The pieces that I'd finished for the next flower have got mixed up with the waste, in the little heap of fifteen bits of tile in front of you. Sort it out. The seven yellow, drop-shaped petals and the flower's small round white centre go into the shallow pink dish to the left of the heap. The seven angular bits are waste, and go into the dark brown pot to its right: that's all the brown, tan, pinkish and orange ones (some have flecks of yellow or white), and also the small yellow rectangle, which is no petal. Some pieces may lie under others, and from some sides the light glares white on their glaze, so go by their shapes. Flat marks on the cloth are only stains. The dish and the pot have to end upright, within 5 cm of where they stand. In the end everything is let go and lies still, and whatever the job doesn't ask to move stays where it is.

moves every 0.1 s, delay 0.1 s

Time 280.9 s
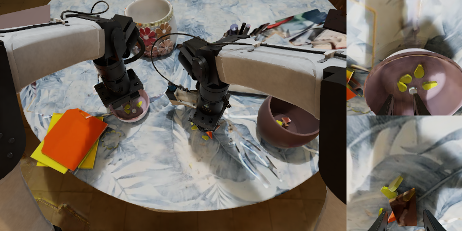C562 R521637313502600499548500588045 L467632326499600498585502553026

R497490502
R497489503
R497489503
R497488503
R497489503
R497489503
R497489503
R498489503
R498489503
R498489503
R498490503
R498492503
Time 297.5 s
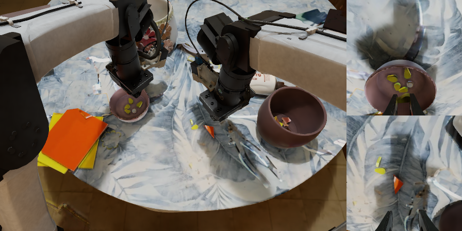C562 R526623312499600504584499555034 L473626331498600500571501430016

R499527494496502497500 L492512501
R500528493495501497500 L494512501
R501527493495501497500 L493511501
R501525493496501497500 L493509502
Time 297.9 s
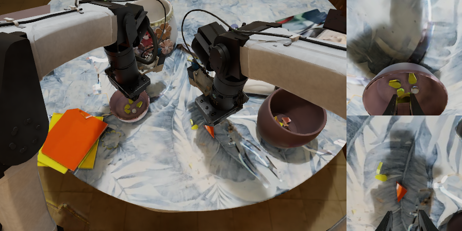C562 R524627312498600504584499554034 L472631331498600500570501429016

R501521493496500497500 L493505502
R502520493496500497500 L496504501500501500490
R502519494496500497500 L500503500
R503520493496500497500 L502504499500502500490
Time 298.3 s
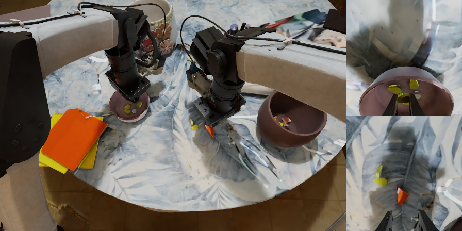C562 R524629312498600504584499554034 L472633331498600499570501428016

R503519493496500497500 L501502499
R503517493496500497500
R503516493496500497500
R503515494496500497500
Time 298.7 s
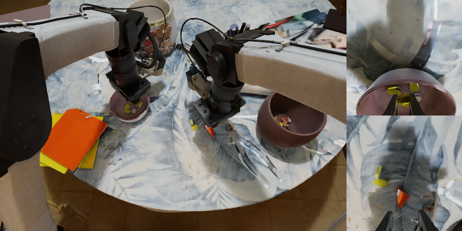C562 R524630312498600504584499554034 L472634331498600499570501428016

R503515493496500497500
R503515494496500497500
R503513494496500497500
R502507497
R501502499
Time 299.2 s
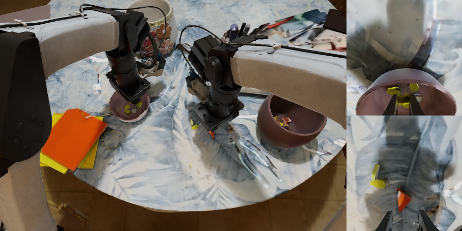C562 R524634310500600500584500554034 L471634331497600499569501428016

R501500500
hold
R501506500
R501512499
R501517499
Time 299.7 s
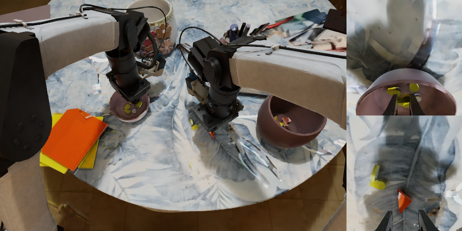C562 R524635310500600500584500554034 L471634331498600499569501427016

R501517498
R501512499 L501495502
R500506500 L501492503502500500490
R500503500500500500467 L501492503502500499523
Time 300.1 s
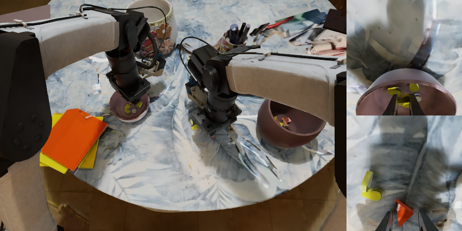C562 R524639310501600499584500554034 L471634331498600499569501427016

R500504500500500500467 L501492504502500499523
R501503499500500500484 L501492503502500500517
R501503499500500500484 L501492503
R501503499500500500484 L501492504
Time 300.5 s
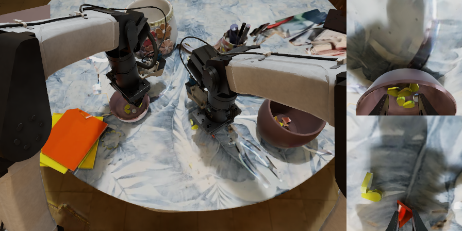C562 R524639310501600500584499554017 L471634331497600499569501427038

R501504499 L501492504
R499496502502500501490 L501478506504500499500
R497489506504500502490 L503464510507500498500
R497480507504500502490 L507457508507493497500
R496471508505500503490 L511455505506486497500
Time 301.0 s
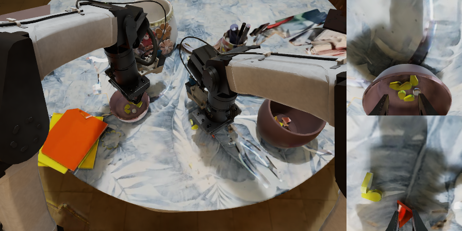C562 R524639310501600500584499554017 L472630332498600501569502428038

R502459511506501503490 L518467497503481498500
R507446515508502504490 L526479493502479498500
R507449518509502504490 L524487493502483498500
R513450517509501504490 L522492493501483498500
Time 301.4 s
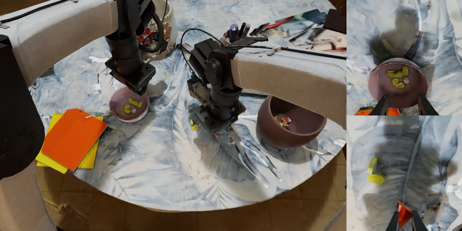C562 R526632309501600499585500553017 L477621331499600503578503438038

R519452512507500503490 L521493494501482498500
R524449510506499503490 L523494492501481498500
R525445512508498503490 L525498491500481499500
R525445512508498503490 L525503491499481500500
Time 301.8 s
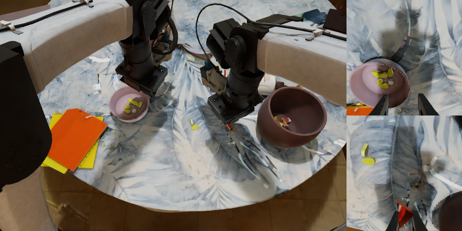C562 R533622309501600499586500550017 L483621328499600503586503450038

R526446510508497503490 L524508491498481500500
R530451510508497502490 L524509491498481500500
R533455509508497502490 L524510490497481500500
R535458508507496501490 L525510490497481500500
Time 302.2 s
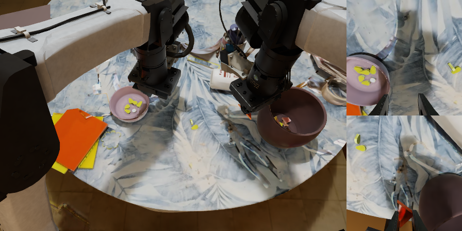C562 R542610310501600500587500549017 L491620325499600503593502463038

R539469505506496501490 L525510490497481500500
R541479502505496501490 L524509490497481501500
R544486499504496500490 L524509490497481501500
R531489497503495500490 L517509493498485501500
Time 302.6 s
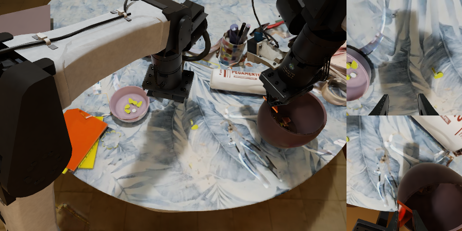C562 R555605311500600501588499548017 L499621322499600502598501478038

R529498497502495500490 L518510492498485500500
R531507499502495499490 L520510491497484500500
R535511500502496499490 L523510489497483501500
R525520501503496499490 L525512489497483501500
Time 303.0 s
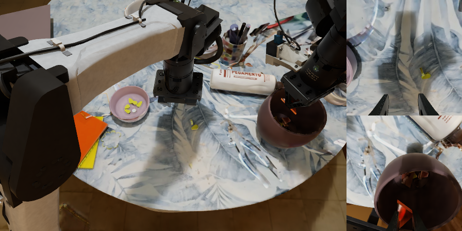C562 R565607310500600500587500549017 L504621319499600502600501491038

R514527500502496500490 L523513490497483501500
R506530497500496500490 L520513491497483501500
R505525497499497500490 L516512492497485501500
R505522498 L512517492497486501500
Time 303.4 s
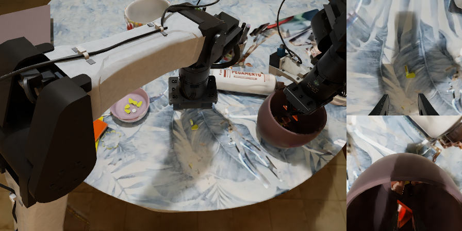C562 R569617311500600502586499551017 L511622316500600502600500504038

R505520498 L509521493497487501500
R504517498498499500490 L506525492496488502500
R504513498 L504527491495489503500
R504510499 L501528490494491504500
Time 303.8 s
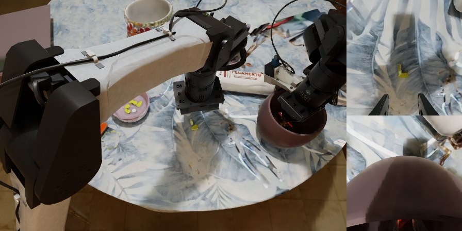C562 R569624310500600501586500551017 L514623316500600503599499515038

R504509499 L501527490495492504500
R504506500 L501524491496494503500
R502505500499498500490 L500523491496495503500
R500505500 L499523492496497503500
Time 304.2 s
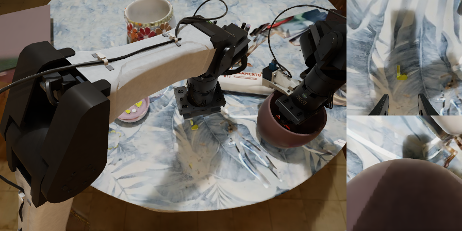C562 R569627310500600500586500551017 L514626315499600502598500521038

R498505501500497500490 L498522493496498503500
R499503500 L498520493496498503500
L498519493496498503500
L499518493496498503500
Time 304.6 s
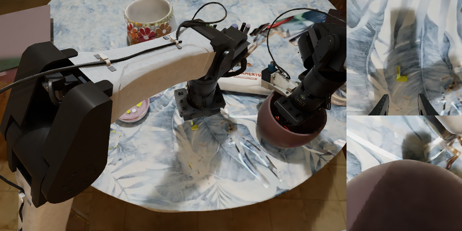C562 R569628310500600499586500551017 L514627315500600502597500522038

L499518493496499503500
L498518493496499503500
L499515494496499503500
L500508496497499502500
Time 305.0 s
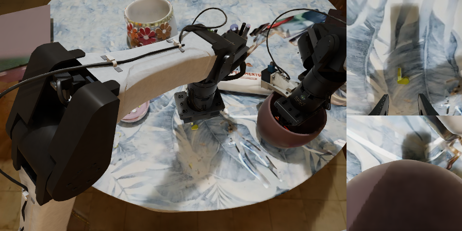C562 R569628310500600499585500552017 L514631314497600499597503523038

L501502498
L501498500
L501497502
L501497502
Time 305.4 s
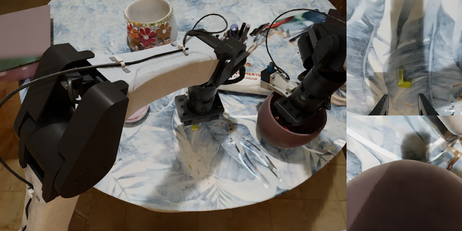C562 R569628310500600499585500553017 L514633313496600498597504524038

L501497502
L502497502
L502497502
L501498502
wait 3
L500507498
L500513497
L498517494
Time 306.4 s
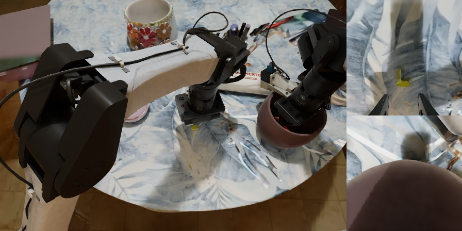C562 R569628310500600499585500553017 L515632314497600499597503524038

L496518492
L495518491
L496517493
L496517494
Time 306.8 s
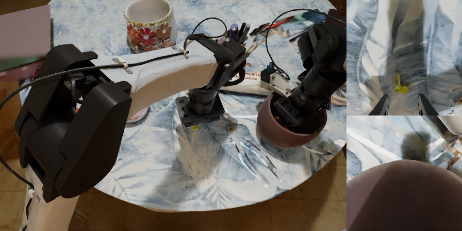C562 R569628310500600499585500553017 L515635313497600499597503524038

L496515494
R501497502 L496513494
R501494503502500500490 L496511494
R501493503 L497510494
